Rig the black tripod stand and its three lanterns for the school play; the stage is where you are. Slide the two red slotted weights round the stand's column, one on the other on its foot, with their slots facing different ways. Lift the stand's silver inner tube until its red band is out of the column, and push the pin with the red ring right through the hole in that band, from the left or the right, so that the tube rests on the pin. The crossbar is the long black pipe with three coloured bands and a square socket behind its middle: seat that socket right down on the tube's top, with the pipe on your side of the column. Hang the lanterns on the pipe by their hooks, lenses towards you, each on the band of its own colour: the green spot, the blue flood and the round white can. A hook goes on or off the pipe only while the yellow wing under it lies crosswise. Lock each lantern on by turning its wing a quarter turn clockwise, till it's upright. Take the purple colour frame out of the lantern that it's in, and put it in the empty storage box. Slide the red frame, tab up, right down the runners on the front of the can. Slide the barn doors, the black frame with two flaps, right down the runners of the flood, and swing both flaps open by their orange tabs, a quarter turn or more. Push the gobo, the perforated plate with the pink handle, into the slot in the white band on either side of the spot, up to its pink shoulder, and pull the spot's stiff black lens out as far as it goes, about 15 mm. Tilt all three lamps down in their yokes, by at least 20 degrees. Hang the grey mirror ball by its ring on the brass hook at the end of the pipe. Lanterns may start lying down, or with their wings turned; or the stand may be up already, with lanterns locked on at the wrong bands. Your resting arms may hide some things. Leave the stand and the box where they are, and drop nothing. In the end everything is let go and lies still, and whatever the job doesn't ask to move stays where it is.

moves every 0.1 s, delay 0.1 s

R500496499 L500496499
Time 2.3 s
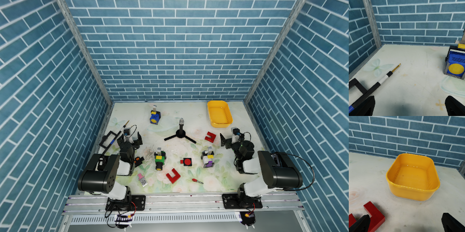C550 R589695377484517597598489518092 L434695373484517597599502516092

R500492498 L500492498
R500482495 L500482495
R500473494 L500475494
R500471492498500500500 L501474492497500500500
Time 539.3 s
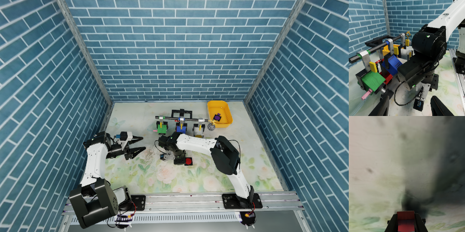C550 R516714338518598502502497600021 L465660336594511533533500406055

R518432507535537534490
R510434514539541540490
R506437517541543542490 L502501500
R505437517541544543490 L505502501
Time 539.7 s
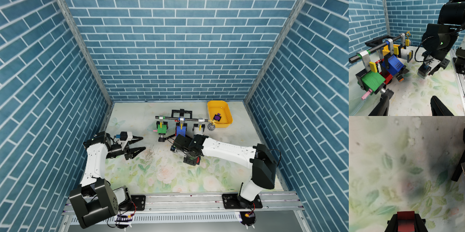C550 R527697336497595530536473589021 L465660336594511533533500406055

R507434518541545545490 L510504502
R510431520542546546490 L515505504501500501500
R514430519542545546490 L517506510
R517429518542545546490 L518505518500497502500
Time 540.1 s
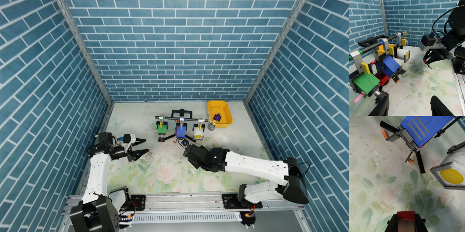C550 R532683338486573566574464556021 L470662334595511531531500405055

R519434516539542543490 L521505523500495502500
R521437514536539541490 L524504526502493502500
R521445512531533536490 L530504527503491502500
R520451510528528532490 L535504529505489502500
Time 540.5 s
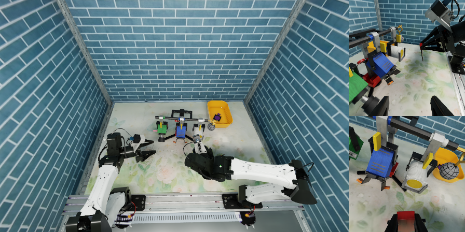C550 R535670341495543590596478516021 L479667335595514527528496404055

R515464511521520525490 L537504530506488501500
R510475512516513519490 L536503532506487500500
R506484511511508514490 L529503532506486500500
R504488509508505511490 L525499530507486499500
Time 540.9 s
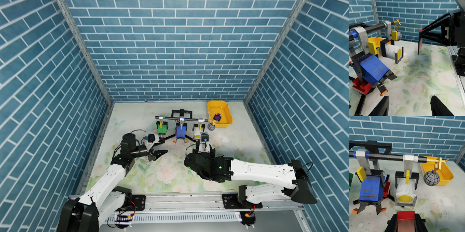C550 R538664344505528596600494497021 L493673338595518527528495404055

R502485506506504509490 L516494525509487498500
R502484503506503508490 L512491521509489497500
R503485502505503507490 L504490517508491497500
R503485502505503507490 L501490514507493497500
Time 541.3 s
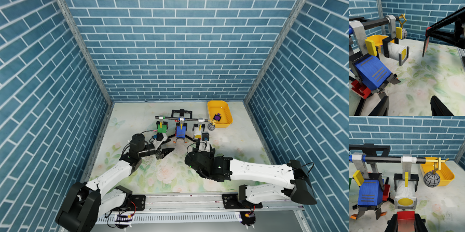C550 R538664345505526596600497495021 L500676343592520533534496406055

R503486501505503506490 L499490511506495497500
R503486501505503506490 L499491508505496498500
R503486501505503506490 L499491507505496498500
R503486501504502506490 L499491507505496498500
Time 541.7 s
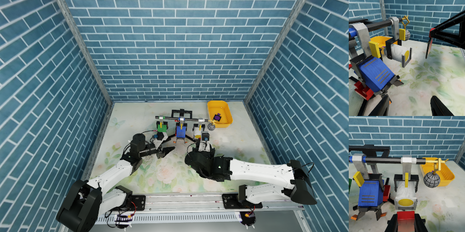C550 R538664346505526596600497495021 L500675344592519535536497407055

R503486501504502506490 L499491507505496498500
R503487501504502506490 L499491506505497498500
R503486501504502507490 L499491506505497498500
R503487501504502507490 L499491506505497498500
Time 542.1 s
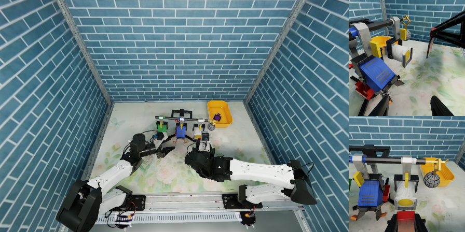C550 R538664346505526597600497495021 L500675344591519536537497407055

R503487501504503507490 L499491506505497498500
R503487501504502507490 L499491506505497498500
R503487501504502506490 L499491506505497498500
R503487501504502506490 L499491505505497498500
R503487501504502506490 L500493504504498498500
R504487501504503507490 L500496502
